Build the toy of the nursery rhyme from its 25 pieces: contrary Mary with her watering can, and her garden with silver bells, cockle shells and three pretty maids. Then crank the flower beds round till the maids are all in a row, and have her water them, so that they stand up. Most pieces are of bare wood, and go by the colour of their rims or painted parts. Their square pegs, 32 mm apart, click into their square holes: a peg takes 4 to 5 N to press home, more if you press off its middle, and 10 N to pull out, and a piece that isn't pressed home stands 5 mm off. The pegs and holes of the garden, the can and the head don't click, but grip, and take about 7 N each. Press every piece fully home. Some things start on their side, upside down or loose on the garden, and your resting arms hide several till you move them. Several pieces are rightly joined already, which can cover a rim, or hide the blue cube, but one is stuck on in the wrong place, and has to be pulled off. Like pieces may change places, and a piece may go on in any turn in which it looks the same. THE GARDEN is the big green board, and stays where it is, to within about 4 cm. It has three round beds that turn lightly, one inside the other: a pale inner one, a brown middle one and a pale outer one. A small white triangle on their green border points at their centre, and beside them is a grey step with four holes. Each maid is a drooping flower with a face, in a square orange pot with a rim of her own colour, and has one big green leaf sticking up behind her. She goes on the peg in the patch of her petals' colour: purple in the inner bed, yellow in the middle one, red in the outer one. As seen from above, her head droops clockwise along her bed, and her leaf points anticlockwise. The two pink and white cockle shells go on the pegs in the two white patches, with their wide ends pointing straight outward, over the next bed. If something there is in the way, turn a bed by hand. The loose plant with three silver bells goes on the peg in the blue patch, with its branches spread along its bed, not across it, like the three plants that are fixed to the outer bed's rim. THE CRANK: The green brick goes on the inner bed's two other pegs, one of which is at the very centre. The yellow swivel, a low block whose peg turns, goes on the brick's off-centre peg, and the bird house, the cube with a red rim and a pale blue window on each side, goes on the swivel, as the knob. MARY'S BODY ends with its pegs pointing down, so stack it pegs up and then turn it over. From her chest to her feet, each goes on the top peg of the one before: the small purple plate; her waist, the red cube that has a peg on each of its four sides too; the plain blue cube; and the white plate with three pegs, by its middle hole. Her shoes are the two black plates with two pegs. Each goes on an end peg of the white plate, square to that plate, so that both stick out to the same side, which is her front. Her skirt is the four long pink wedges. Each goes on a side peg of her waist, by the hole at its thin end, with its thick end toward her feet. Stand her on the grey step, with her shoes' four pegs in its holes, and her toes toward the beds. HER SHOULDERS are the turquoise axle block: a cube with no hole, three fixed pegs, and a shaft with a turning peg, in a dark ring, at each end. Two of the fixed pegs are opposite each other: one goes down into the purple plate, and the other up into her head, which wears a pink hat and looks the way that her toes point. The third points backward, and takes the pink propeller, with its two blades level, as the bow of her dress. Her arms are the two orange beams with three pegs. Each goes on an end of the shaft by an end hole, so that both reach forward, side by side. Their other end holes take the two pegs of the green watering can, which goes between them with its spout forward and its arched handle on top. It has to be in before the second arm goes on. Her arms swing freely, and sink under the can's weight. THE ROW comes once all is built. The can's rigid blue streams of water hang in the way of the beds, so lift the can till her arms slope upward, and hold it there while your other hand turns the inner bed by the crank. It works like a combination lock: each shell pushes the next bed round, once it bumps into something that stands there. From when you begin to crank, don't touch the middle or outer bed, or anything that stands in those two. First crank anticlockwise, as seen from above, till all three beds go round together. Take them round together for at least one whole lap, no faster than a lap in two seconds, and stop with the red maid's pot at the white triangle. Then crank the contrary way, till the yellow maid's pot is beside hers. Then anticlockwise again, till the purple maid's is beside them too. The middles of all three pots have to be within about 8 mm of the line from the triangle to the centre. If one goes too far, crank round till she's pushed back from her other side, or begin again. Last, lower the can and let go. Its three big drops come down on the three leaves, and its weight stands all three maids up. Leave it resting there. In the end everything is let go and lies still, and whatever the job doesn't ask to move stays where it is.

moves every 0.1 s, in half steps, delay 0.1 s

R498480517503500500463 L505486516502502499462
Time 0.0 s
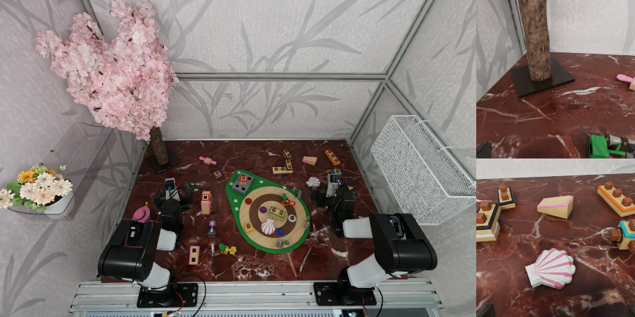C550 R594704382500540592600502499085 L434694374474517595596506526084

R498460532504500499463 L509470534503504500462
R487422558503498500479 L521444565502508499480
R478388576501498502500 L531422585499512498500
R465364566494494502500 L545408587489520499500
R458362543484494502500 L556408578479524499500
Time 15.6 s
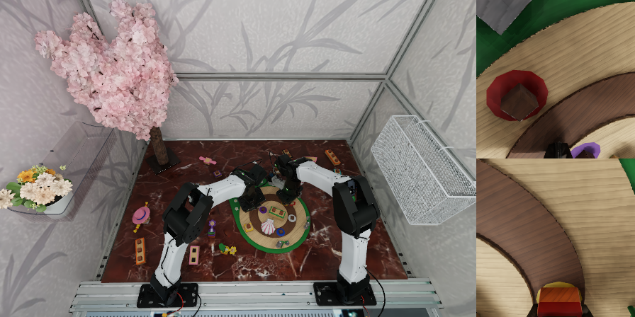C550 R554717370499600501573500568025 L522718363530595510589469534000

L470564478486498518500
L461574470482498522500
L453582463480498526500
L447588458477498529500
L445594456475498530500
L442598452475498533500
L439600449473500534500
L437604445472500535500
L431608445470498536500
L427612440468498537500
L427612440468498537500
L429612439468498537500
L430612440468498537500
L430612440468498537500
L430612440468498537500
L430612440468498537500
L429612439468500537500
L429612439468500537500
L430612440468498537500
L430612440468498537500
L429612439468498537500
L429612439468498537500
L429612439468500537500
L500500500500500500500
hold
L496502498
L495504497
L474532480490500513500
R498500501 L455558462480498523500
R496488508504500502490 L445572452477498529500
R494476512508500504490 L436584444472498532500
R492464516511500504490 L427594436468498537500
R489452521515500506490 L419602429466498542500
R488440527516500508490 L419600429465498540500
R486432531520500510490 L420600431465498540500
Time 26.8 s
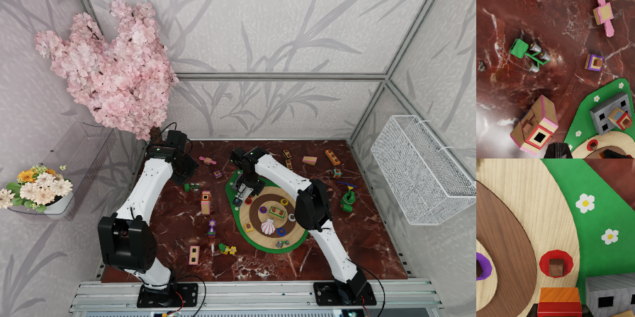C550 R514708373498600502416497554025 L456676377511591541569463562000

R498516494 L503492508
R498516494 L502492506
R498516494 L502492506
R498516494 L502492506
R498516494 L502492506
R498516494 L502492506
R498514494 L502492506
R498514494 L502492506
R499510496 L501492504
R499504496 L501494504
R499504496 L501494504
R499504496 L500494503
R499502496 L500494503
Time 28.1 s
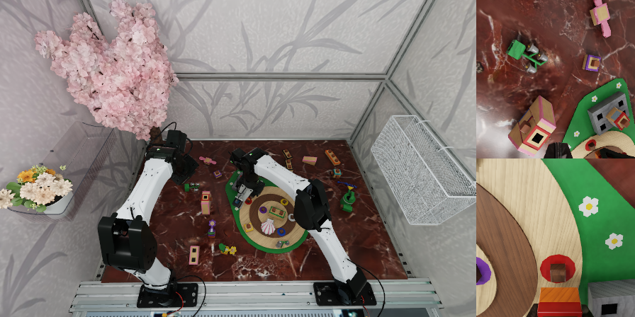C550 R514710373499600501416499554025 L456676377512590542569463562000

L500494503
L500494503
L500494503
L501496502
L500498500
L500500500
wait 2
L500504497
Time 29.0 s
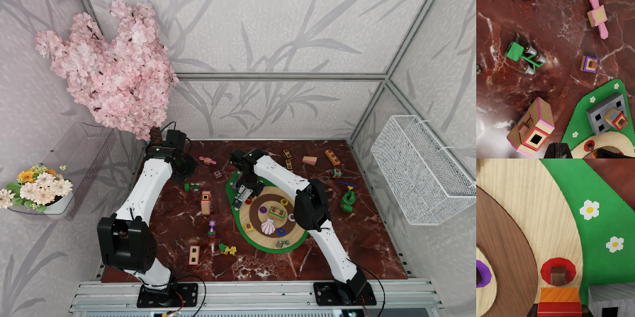C550 R514710372498600500416499554025 L456675378512589543569461561000

L500506497
L500506497
L500506497
L501506494
L501506494
L501506494
L501508494
L501508494
L500508497
L500506497
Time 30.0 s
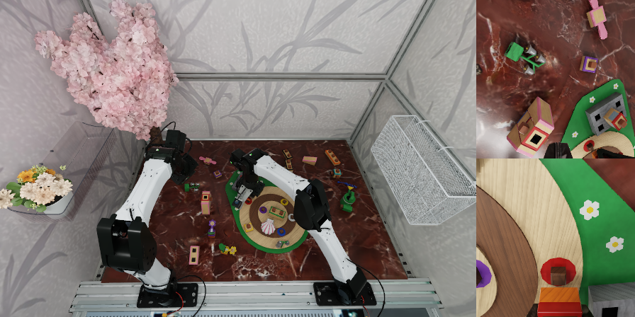C550 R514710372498600500416499554025 L456676377512590543569462561000

L500506497
L500506497
L500506497
L500506497
L500506497
L502504499
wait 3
R497506500
R497512500498498501490
R496514498
R493516501
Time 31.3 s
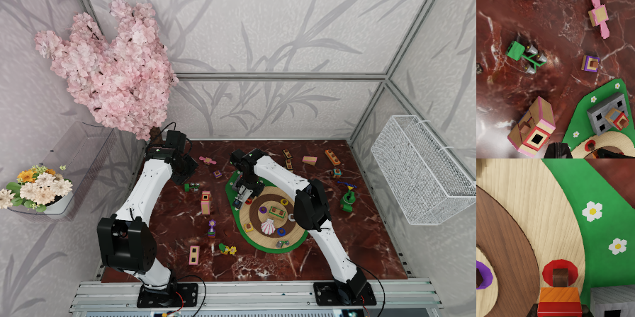C550 R514711372499600499415500553025 L456676377512590543569462561000

R492510503
R491504505
R492504503
R492502503
R492502503
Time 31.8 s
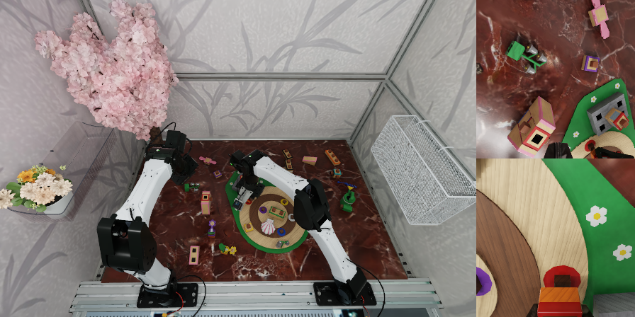C550 R514712371499600499415500553025 L456676377512590543569462561000

R494502505
R494502505
R494500505
R494500505
R494500505
R494500505
R494500505
R494500505
R494500505
R494502505
R494500505
R494500505
R494500505
R495500504
R495500504
R495500504
R495502504
R495502504
R495500504
R497500502
hold
R497504502
R496506501
R496508501
R496510501
R498508501
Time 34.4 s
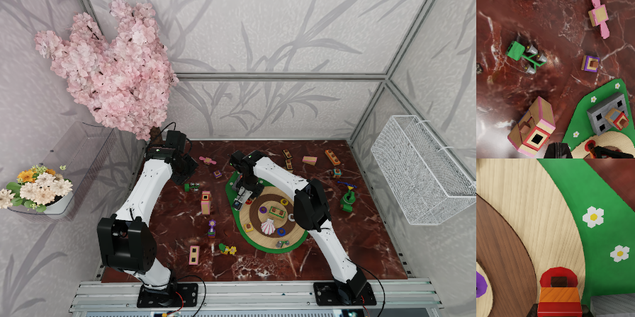C550 R513713372498600499415499553025 L456676377512590543569462561000

R497504502
R498504501
hold
hold
hold
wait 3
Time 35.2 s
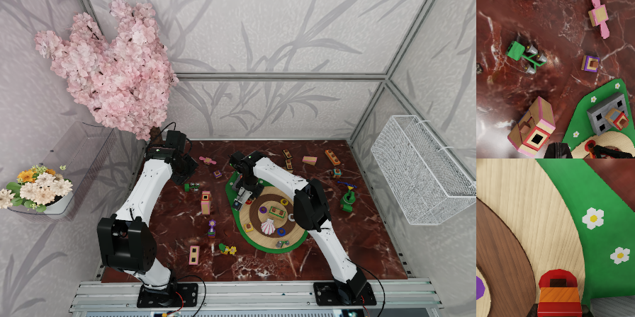C550 R513713372498600500415498553025 L456676377512590542569462561000

hold
R500506500
R500512500
R500512500
R500512500
R500510500
R500510500
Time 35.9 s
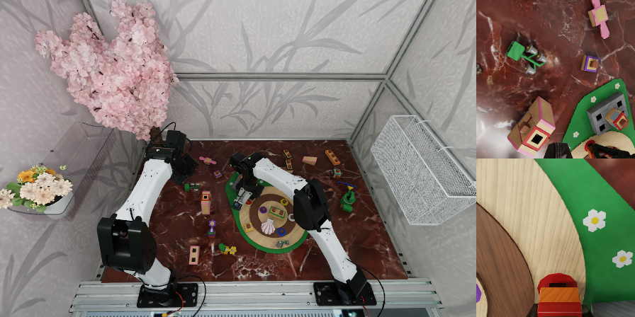C550 R513715372498600499415499553025 L456676377512590543569462561000

R500508500
R498504501
hold
hold
hold
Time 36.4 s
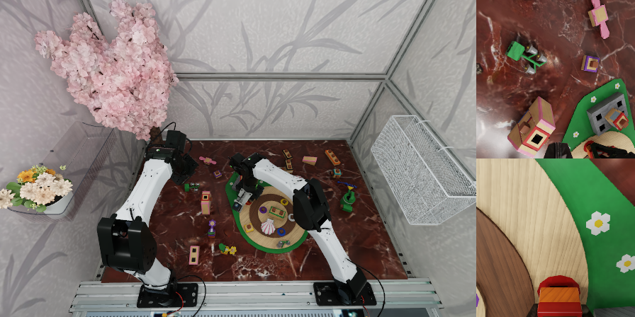C550 R513716372498600499415499553025 L456676377512590543569462561000

hold
R498504501
R498506501
R503520498498498497490
R505534493493498495490
R511548489490498490490
R515564483487500487490
R521578478483500485490
R526590472480500480490
R526580472481500482490
R525580473481500482490
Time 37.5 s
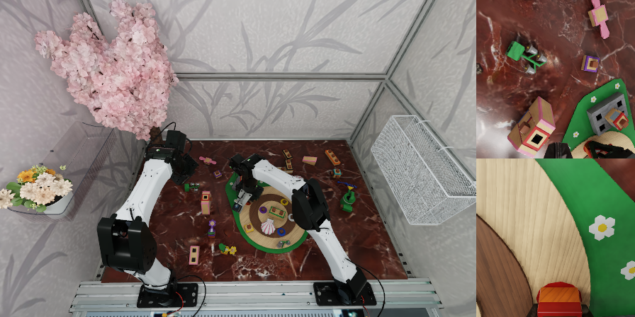C550 R513717372499600498415500552025 L456676377512590543569462561000

R518558481487500487490
R511536489491500492490
R505518493496500495490
R502502499499500498490
hold
R502502499
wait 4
R500502500500500500525
R498502501500500500525
R498480501500500500522
R498458501
R498424501505500503500
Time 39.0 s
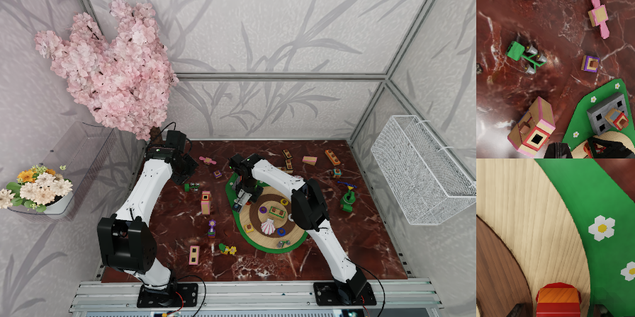C550 R513716372499600498415500552049 L456676377512590543569462561000

R499402496508498507500
R498378484512496509500
R490348477519494511500
R477322464528488516500
R469310453532486518500
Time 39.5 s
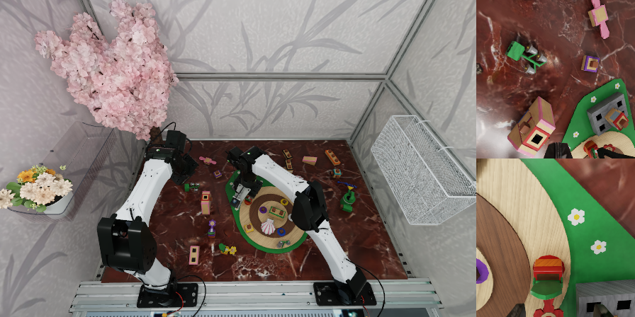C550 R508697370493600506413491548049 L456676377512590543569462561000

R463326437532482515500
R456344431534480514500
R452380416530478509500
R447398410531476507500
R440426404528476503500
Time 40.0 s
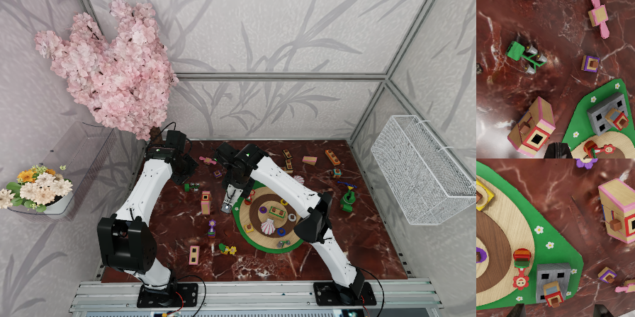C550 R495678354485597518407480530049 L456676377512590543569462561000

R436442405528478503500
R439482413523480497500
R441512422522482493500
R447552445517488486500
R449590461514492482500
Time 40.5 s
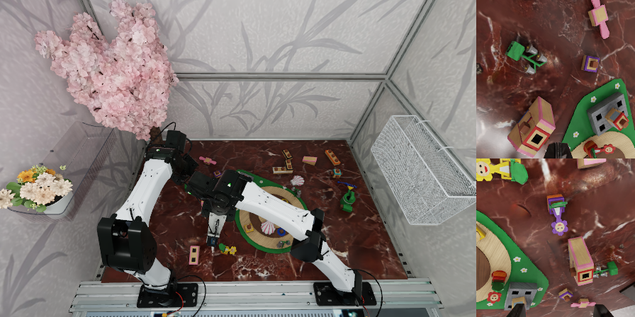C550 R481676331483596524402481507049 L456676377512590543569462561000

R457624488510498477500
R468634505509502475500
R478614520508504481500
R485594527507506487500
R489558529506506495500
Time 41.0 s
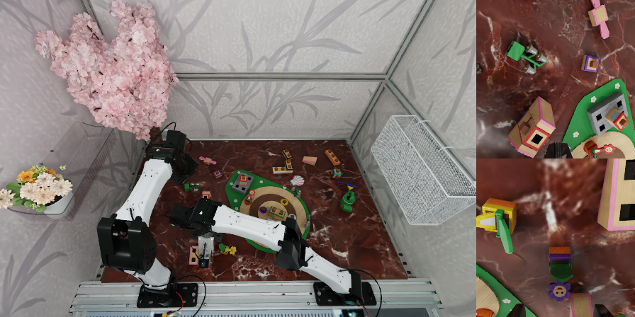C550 R476704328501597523400500504049 L456676377512590542569462561000

R491530527508506501500
R494502525507506505500
R498488520507504505500
R501488517505504503500
R501488517505504503500
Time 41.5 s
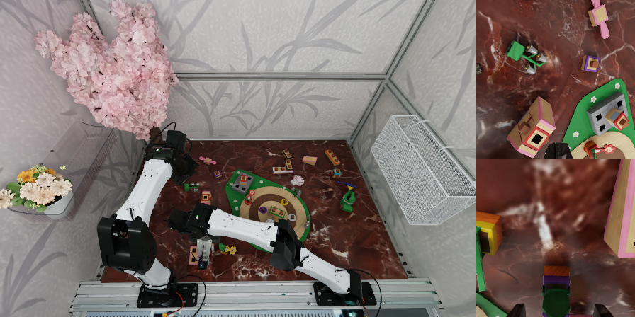C550 R475708328501597524400500504049 L456676377512590542569462561000

R501488517505504503500
R501488517505504503500
R501488517505504503500
R500488516505504503500
R500488513505504503500
R501488507
R498490504
R500490503
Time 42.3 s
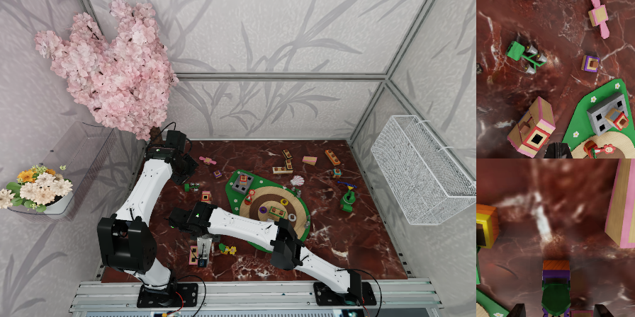C550 R474708330501597526400500505049 L456676377512590542569462561000

R501490502
R501490502
R501490502
R501490502
R503490500
R503490500
R503488500
R501484502
R500484503
R501484502
R501484502
R500484500
R501482502
R501482502
R501482502
R501482502
R501482502
R501482502
R500482500
R500482500
R500482500
R500482500
R500482500
R501492504
R502500509
R504508512504498505500
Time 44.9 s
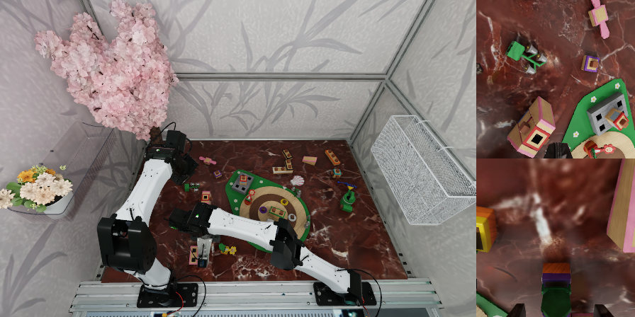C550 R475712330503597525400502506049 L456676377512590542569462561000

R501504514505498506500
R495488514506498511500
R484476515507498512500
R487472510506496511500
R491472507505496509500
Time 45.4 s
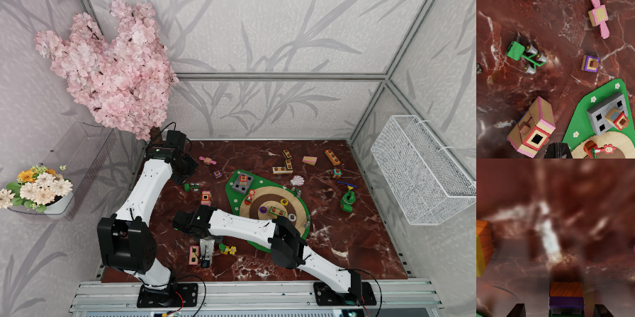C550 R476715332503596527400501506049 L456676377512590542569462561000

R494472505503496508500
R495472504502498506500
R498472504502498506500
R498472504502498506500
R498472504502498506500
R498472501
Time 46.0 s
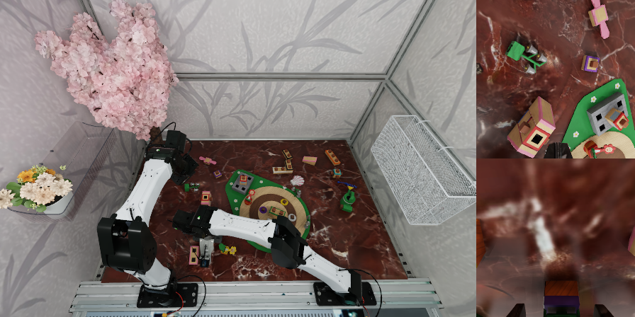C550 R476715332502596527400500506049 L456676377512590542569462561000

R498472501
R498474501
R498480501
R498484501
R498486501
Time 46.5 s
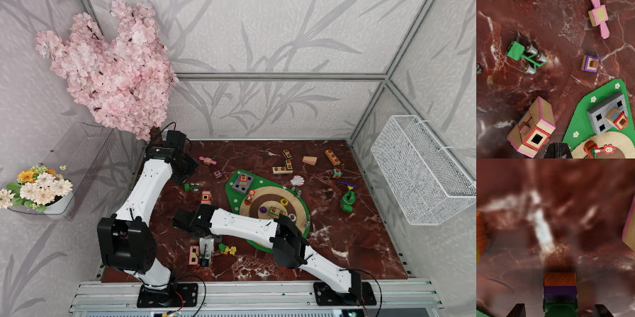C550 R475713332500596527400499506049 L456676377512590542569462561000

R498486501
R498486501
R498486501
R500486500
R500486500
R500490500
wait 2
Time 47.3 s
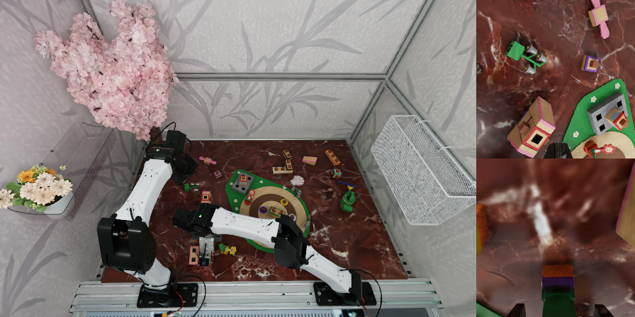C550 R475711333499596528400497505049 L456676377512590542569462561000

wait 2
R502514503
R501524507
R499528508
R495528509503500500500
R493524508
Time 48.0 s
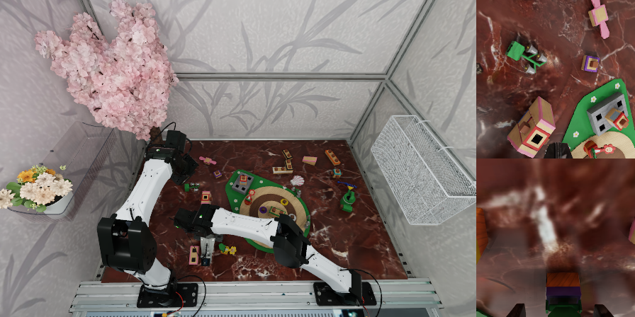C550 R476715334500596528400498505049 L456676377512590542569462561000

R495524507
R495520504
R500518503
R500516503
R501516502
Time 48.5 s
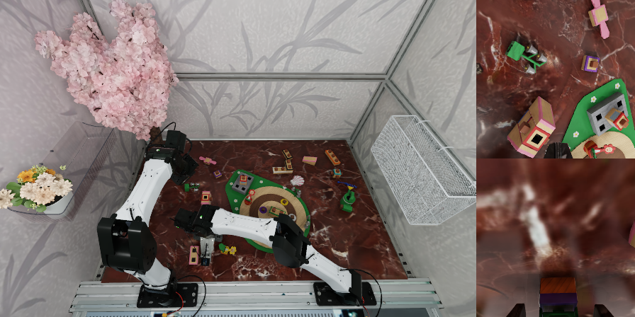C550 R475716334499596529400497505049 L456676377512590542569462561000

R501514502
R501514502
R501514502
R501514502
R501514502
R501514502
R503514500
R503514500
R502514499
R502514499
R502512499
R502512499
R502512499
R502514499
R502512499
R502512499
R502512499
R502512499
R502512499
R502512499
R502512499
R502512499
R500512500
R500512500499500498460
R500510500499500498460
R500508500499500498469
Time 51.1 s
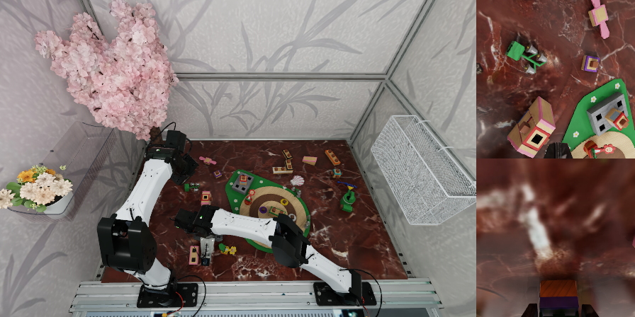C550 R475716334499596529400497505025 L456676377512590542569462561000

R500508500499500498476
R500508500499500498476
R500506500499500498476
R500506500
R500506500
R500506500
R500506500
R500506500
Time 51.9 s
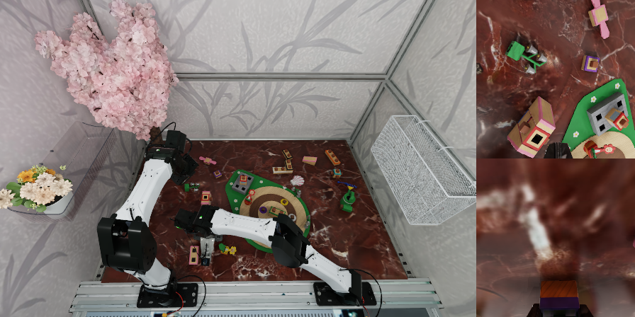C550 R475716334499596529400498505025 L456676377512590542569462561000

R500506500
R500506500
R500506500
R500506500
R499506498
R500506500
R500506500
R500506500
R500506500
R500506500
R500506500
R500506500
R500506500
R500506500
R500506500
R500506500
R500506500
R500506500
R500506500
R500506500
R500478500501500502490
R501448502
R518414514502502506490
R535380526503506508490
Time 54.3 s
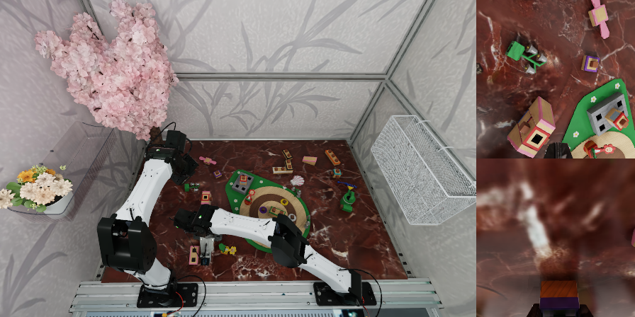C550 R475715335499596529400498505025 L456676377512590542569462561000

R570368544502512506490
R590350556503516510490
R605352563504518512490
R620372559503520510490
R625408552501520507490
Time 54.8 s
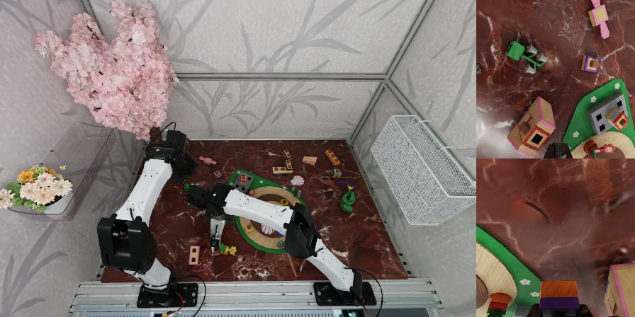C550 R491699349502596529402497518025 L456676377512590542569462561000

R627434545500522503490
R625456539501522504490
R622466536503522508490
R612488526503520510490
R598502525504518512490
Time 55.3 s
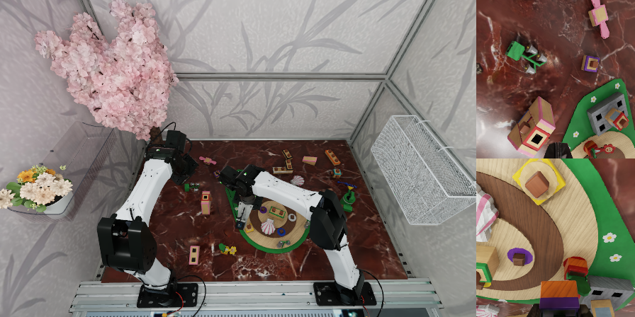C550 R522700358513596523407504536025 L456676377512590542569462561000

R562518517505512513490
R533528512508508514490
R503516508510502515490
R489502506511500514490
R482478506511500514490
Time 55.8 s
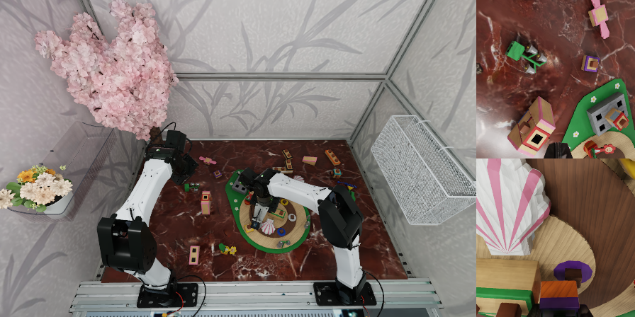C550 R531710360515597520409506542025 L456676377512590542569462561000

R482472504510500513490
R484472502509500511490
R490472500507500509490
R495472497505500506490
R496472495505500506490
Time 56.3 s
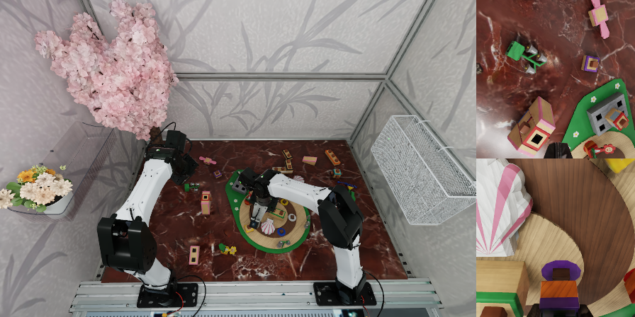C550 R529710362512597523409502542025 L456676377512590542569462561000

R495472494505500506490
R495472494505500506490
R498472494505500506490
R497472492505500506490
R497472492504500505490
R497472492504500505490
R497472492504500505490
R499472493504500505490
R498472491504500505490
R497472492504500505490
R497472492504500505490
R498472491504500505490
R498472491504500505490
R498472491504500505490
R498472491504500505490
R497472492504500505490
R499472493504500505490
R499476493
R499478493
R499480493
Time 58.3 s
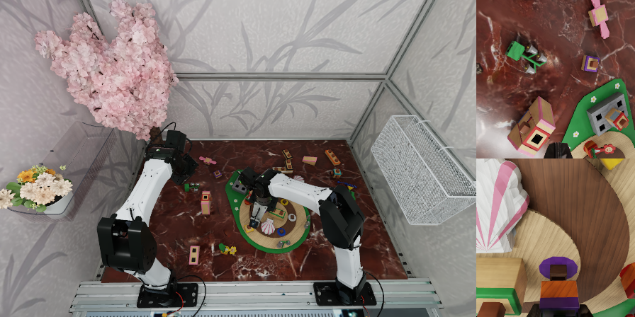C550 R529710362512597523409501542025 L456676377512590542569462561000

R499480493
R496478488502500506490
R494474482501500507490
R493476485501500507490
R494482489
R499492493
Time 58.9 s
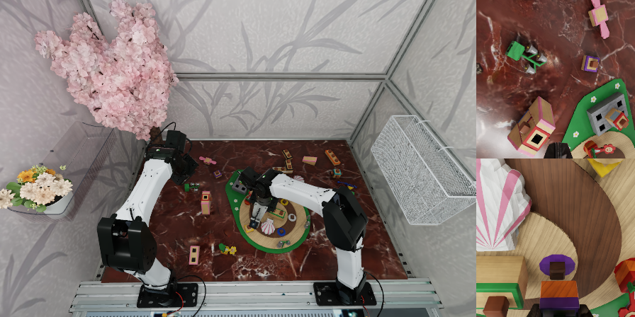C550 R528707360509597524409498541025 L456676377512590542569462561000

R499498493
R501500494
R499500496
R496496498
R494494499
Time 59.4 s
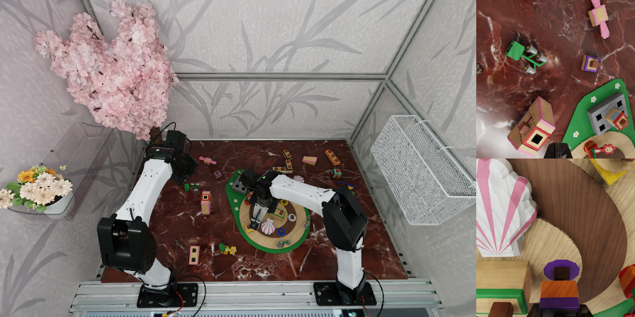C550 R529709359510597522409500541025 L456676377512590542569462561000

R493492501
R494492499
R494492499
R494492499
R494492499
R494492499
R494492499
R496492501
R497494502
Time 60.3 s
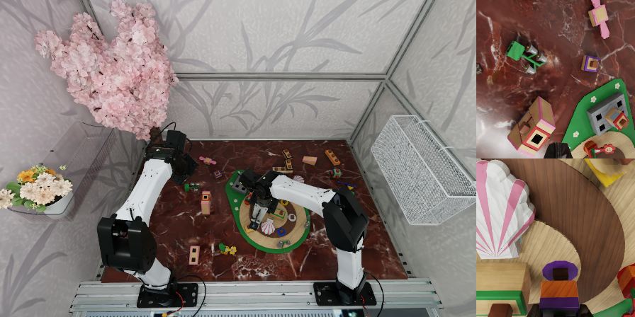C550 R528708359509597523409498542025 L456676377512590542569462561000

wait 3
R501498502
R502496503502502499490
R504496505
R505494503
R504494505
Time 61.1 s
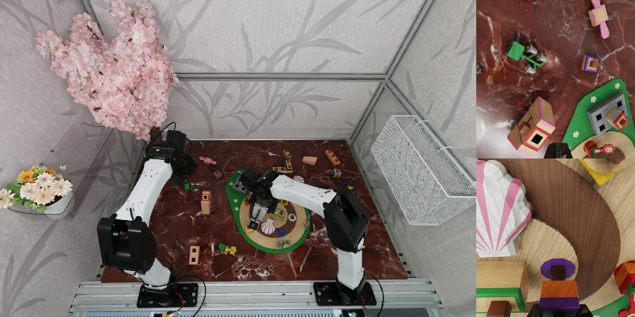C550 R528708359508597523409498542025 L456676377512590542569462561000

R505494503
R504496505
R504494505
R504494505
R504496505
R504496505
R505496503
R504496505
R504496505
R504496505
R504496505
R505496503
R505496503
R502496503
R501496502
R501496502
R502496503
R502496503
R501496502
R501496502
R501496502
R501496502
R501496502
R500496503
R500496503
R498496504
R499498506
R499498506
R499500506
R501500504
R501500504
R501500504
R501500504
R501500504
R501500504
R501500504
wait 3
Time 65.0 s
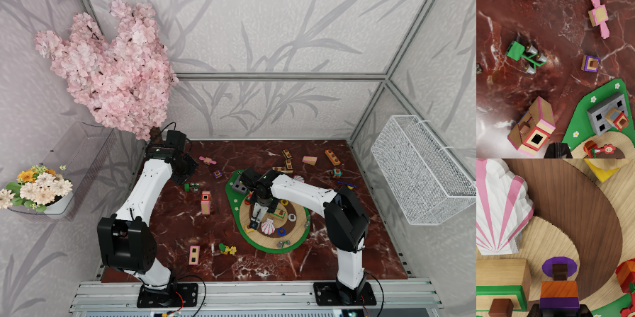C550 R529708360508597524410497543025 L456676377512590542569462561000

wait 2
R497502502
R497506502
R497506502500502500490
R498508501
R498508501
R500510500
R500510500
R500510500
R502510499
R502510499
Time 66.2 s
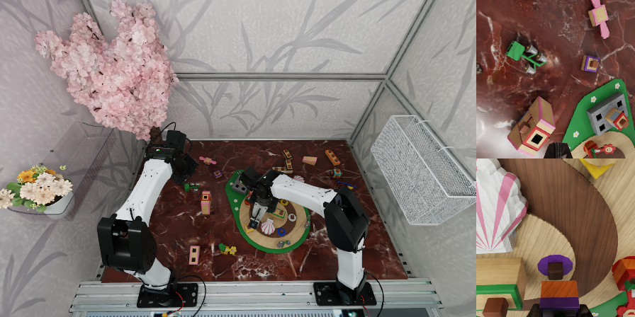C550 R528708360508597524410497543025 L456676377512590542569462561000

R502510499
R502510499
R502510499
R502510499
R502508499
R502508499
R502508499
R502508499
R502508499
R502508499
R502508499
R502506499
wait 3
R500504500
R502508499
R502510499
R502512499
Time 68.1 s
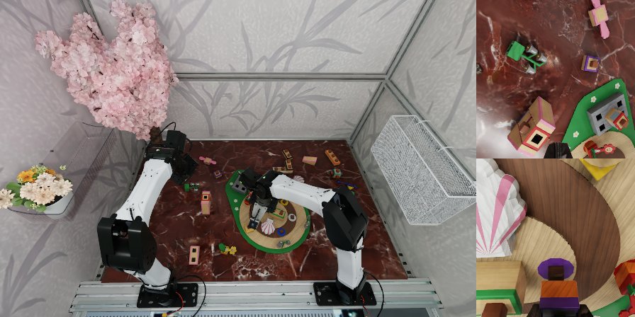C550 R528708361508597524410497543025 L456676377512590542569462561000

R505512496
R506512495
R506512495
R508512494
R507512492
R507510492
R507510492
R507510492
R507510492
R507510492
R505510493
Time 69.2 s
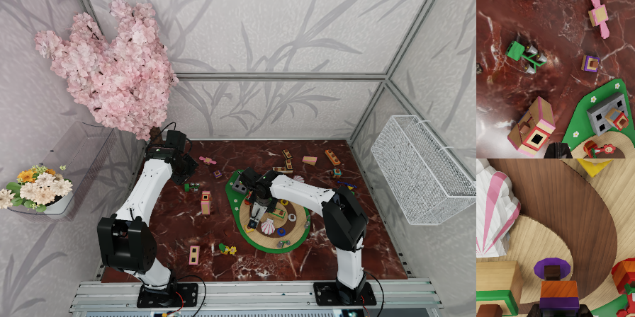C550 R528709361508597524410496543025 L456676377512590542569462561000

R503506495
hold
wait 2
R500506497
R498510497499498498490
R498510497
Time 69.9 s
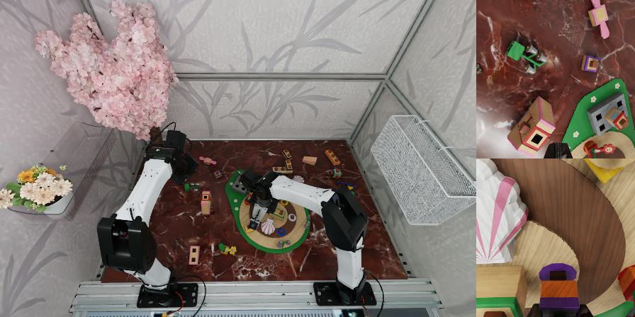C550 R529711360509597523410498543025 L456676377512590542569462561000

R496508498
R497508500
R499508498
R499508498
R498508497
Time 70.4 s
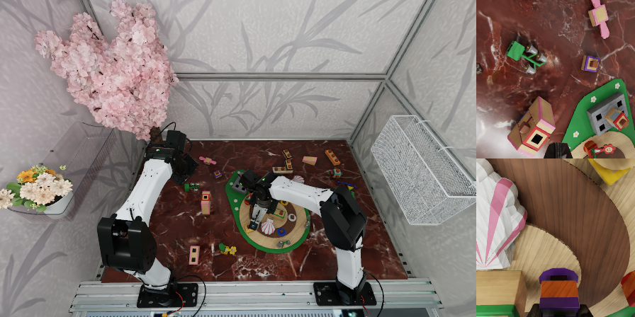C550 R529712360509597524410498543025 L456676377512590542569462561000

R498506497
R498506497
R498506497
R498504497
R498506497
R498506497
R498506497
R498506497
R498506497
R499506496
R499504498
R500504497
R500504497
R499504496
R500504497
R500504497
R500504497
R500504497
R500504497
R500504497
R500504497
R500504497
R500504497
R500504497
R500506497
R498508497
R501520489493500498490
R505532481489500496490
R511544471484500492490
R513556462478498492490
R520558454473498488490
R524570443467500488490
